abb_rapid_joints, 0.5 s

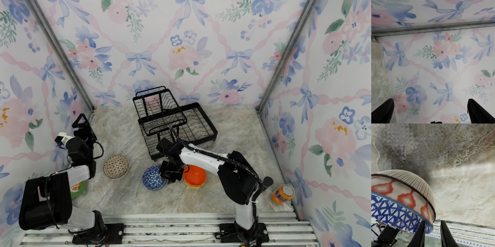R joints 50 110 81 -53 -20 67, 203 32 80, -18 33 -93, -28 -92 -28, 20. L joints 13 84 30 59 -5 -84, 413 412 247, 95 30 9, -5 -12 99, 93. Camera -125 -42 895, 64 -2 -77, -1 -100 2
T_ROB_R: MoveAbsJ [50.1,109.7,81.5,-52.6,-20.2,66.7], vmax, fine, tool0;
T_ROB_R: g_MoveTo 19.8;
T_ROB_L: MoveAbsJ [12.7,83.9,30.2,59.4,-5.0,-83.6], vmax, fine, tool0;
T_ROB_L: g_MoveTo 93.0;

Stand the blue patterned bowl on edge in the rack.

T_ROB_R: MoveAbsJ [50.1,109.7,81.5,-52.4,-20.0,66.7], vmax, fine, tool0;
T_ROB_R: g_MoveTo 0.0;
